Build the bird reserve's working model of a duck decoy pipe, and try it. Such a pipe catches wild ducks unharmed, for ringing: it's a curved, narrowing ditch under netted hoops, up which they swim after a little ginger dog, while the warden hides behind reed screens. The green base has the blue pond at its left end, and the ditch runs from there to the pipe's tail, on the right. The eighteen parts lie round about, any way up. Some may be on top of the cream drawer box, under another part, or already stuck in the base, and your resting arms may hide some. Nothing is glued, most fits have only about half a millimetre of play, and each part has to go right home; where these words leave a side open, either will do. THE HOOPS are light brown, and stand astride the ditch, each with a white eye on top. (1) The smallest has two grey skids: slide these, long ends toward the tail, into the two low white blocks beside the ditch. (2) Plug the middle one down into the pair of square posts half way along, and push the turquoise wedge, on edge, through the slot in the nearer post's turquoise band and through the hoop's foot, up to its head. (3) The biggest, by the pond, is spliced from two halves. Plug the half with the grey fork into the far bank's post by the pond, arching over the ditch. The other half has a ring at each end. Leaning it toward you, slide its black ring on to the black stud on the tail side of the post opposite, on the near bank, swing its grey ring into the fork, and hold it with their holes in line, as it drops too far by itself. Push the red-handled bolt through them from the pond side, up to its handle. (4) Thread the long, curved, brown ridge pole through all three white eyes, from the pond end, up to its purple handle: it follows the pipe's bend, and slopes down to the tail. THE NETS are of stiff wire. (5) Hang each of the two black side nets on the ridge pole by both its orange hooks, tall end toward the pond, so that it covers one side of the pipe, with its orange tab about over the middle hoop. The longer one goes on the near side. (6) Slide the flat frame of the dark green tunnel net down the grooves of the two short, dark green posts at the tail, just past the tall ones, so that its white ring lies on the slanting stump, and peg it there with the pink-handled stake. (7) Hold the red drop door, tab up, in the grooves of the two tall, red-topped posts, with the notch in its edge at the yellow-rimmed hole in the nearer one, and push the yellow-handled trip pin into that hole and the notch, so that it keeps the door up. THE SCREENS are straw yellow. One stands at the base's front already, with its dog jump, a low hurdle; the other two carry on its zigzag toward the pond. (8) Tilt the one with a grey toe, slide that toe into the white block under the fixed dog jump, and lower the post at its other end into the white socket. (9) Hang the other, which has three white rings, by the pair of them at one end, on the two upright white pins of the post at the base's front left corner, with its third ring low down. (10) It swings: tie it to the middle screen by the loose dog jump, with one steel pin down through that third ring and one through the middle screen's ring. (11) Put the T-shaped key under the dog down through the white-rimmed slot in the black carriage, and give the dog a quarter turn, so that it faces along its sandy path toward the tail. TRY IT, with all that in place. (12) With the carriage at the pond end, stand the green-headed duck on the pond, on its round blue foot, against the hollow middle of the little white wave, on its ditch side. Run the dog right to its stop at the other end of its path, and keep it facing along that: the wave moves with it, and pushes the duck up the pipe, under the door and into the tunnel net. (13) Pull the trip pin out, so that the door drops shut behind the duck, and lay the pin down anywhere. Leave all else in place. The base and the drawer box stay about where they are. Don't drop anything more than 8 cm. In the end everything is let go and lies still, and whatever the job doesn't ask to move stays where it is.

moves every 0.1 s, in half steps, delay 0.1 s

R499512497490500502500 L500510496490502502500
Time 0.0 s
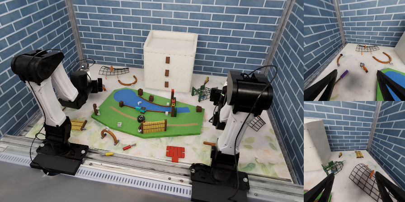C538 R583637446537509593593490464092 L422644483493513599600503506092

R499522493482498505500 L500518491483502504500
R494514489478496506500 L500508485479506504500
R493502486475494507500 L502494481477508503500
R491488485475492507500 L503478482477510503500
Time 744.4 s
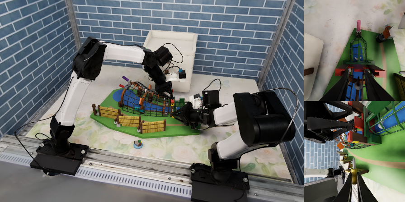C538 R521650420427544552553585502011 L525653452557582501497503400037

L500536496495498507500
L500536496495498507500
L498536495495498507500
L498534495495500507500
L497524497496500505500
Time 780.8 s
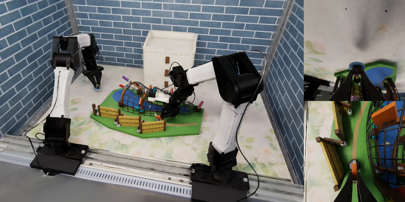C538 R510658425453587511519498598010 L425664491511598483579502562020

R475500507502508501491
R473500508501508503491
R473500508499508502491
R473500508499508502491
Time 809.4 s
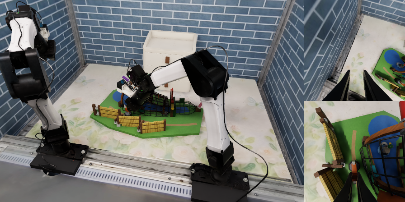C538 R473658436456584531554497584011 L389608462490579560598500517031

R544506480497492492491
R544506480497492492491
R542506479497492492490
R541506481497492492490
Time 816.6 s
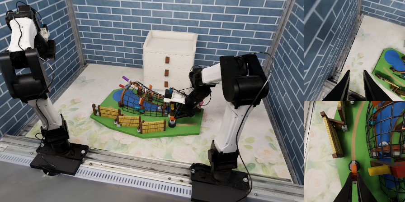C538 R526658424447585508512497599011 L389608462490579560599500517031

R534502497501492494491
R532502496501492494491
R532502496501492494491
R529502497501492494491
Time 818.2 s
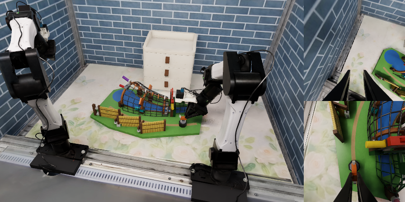C538 R539658424448585503502498600011 L389608462490579560599500517031

R529502499502492494491
R530502500502492494491
R530502500501490494491
R530500500500490496491
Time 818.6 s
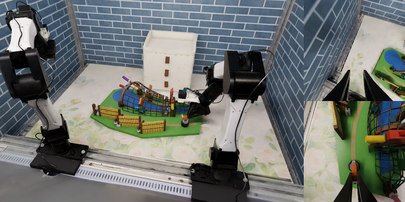C538 R542658425448585502500497600011 L389608462490579560599500517031

R530500500501490494491
R530500500502490494491
R530500500502490494491
R531500505502492494491
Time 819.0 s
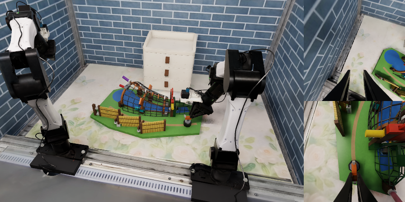C538 R545658425447585501497497600011 L389608462490579560599500517031

R531500505502492494491
R531500505502490494491
R531500505502490494491
R531500505502490494491
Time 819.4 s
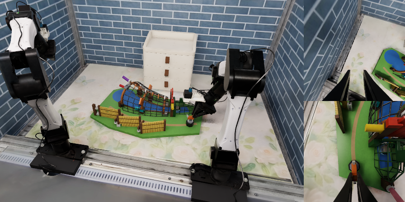C538 R548658426448585499494497600011 L389608462490579560599500517031

R531500505502490494491
R531500505502490494491
R531500505502490494491
R525500502502492494491
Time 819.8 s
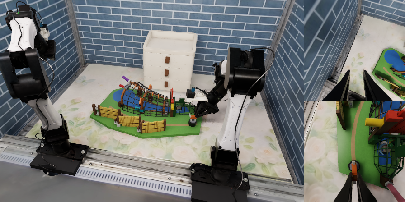C538 R551658426448585498492498600011 L389608462490579560599500517031

R525500502504492495491
R526500505502492496491
R528500506502492496491
R524500504502492496491
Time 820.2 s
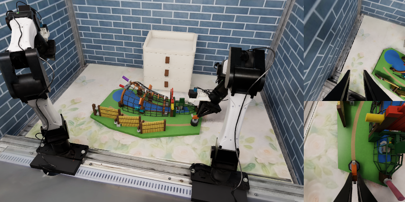C538 R553658427448585497490497599011 L389608462490579560599500517031

R517500501503492497491
R514500502504494495491
R514500502502496494491
R514500502
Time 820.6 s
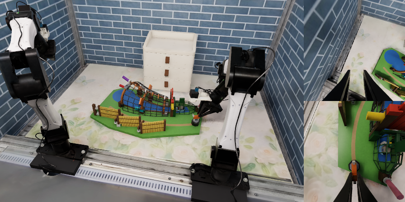C538 R554658427448585496488497599011 L389608462490579560599500517031

R514500502
R513500501
R512498503
R512498503
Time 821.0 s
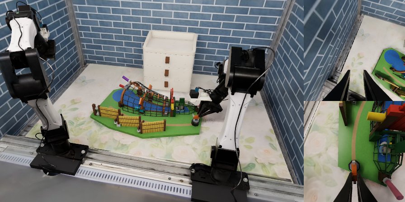C538 R554658427448585496487496599011 L389608462490579560599500517031

R510500502
R500500500500500500491
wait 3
R500500500500500500514
R500500500500500500512
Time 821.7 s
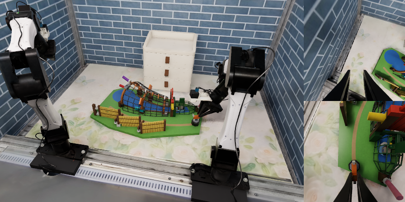C538 R554658427448585496486496599011 L389608462490579560599500517031

R500500500500500500510
R484496491495500507500
R478494486494498508500
R480494485494500508500
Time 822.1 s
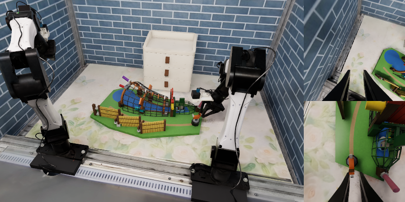C538 R557659429452588498487494599022 L389608462490579560599500517031

R488480477490498509500
R495468472487496510500
R511452485484514497508
R526442500480532485508
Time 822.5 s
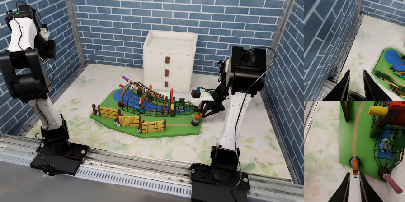C538 R556657427451587495486498599023 L389608462490579560599500517031

R509452504477548473505
R492464499475556461500
R475476491479560458500
R467482495483560458500
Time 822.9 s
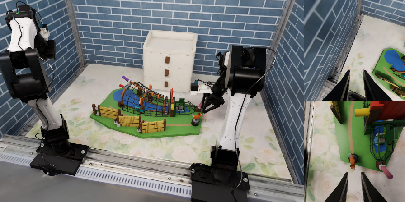C538 R554650428462592493506510599029 L389608462490579560599500517031

R477488499491568459500
R480496502495572461500
R480496506503578462500
R477492512511584464500
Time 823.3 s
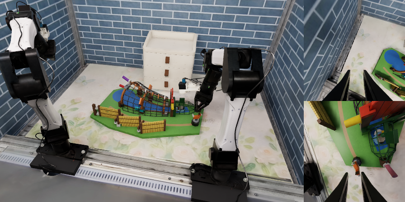C538 R547649427479598495534512593029 L389608462490579560599500517031

R473488517522590470500
R470482520529594473500
R466478522536596483500
R465474526542598488500
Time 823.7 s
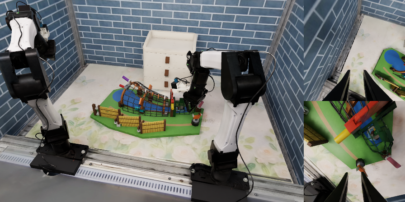C538 R540648426492600505562501579029 L389608462490579560599500517031

R463470525546600498500
R460466526552602505500
R455462528556600518500
R451458527559600525500
